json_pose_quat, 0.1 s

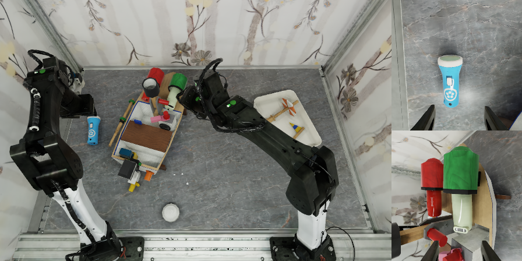R 447 74 196, 56 56 -62, -12 -68 -72, 46. L 435 430 126, 16 -4 -99, 8 -100 5, 59. Camera 2 36 858, 45 0 -89, 0 -100 0
{"right": {"position": [0.447, 0.074, 0.196], "rotation": [0.362, -0.883, 0.171, -0.245], "gripper": 0.046}, "left": {"position": [0.435, 0.430, 0.126], "rotation": [0.021, 0.996, 0.043, 0.079], "gripper": 0.059}}

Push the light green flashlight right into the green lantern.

{"right": {"position": [0.461, 0.090, 0.174], "rotation": [0.385, -0.880, 0.150, -0.236], "gripper": 0.047}, "left": {"position": [0.425, 0.439, 0.094], "rotation": [0.005, 0.998, 0.052, 0.032]}}
